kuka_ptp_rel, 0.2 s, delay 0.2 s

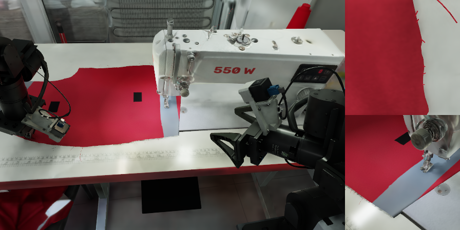R joints 4 15 12 -23 -31 -14, 201 -207 141, 72 58 -38, 62 -78 0, 92. L joints -15 110 70 -50 -8 100, 327 245 16, 3 14 -99, -91 42 3, 9. Camera -81 -14 530, 63 -16 -76, -18 -98 6

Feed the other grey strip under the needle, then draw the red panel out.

L: PTP_REL {A1 0.60, A2 4.03, A3 6.33, A4 -2.24, A5 0.01, A6 0.60}
L: GRIP(0.0)
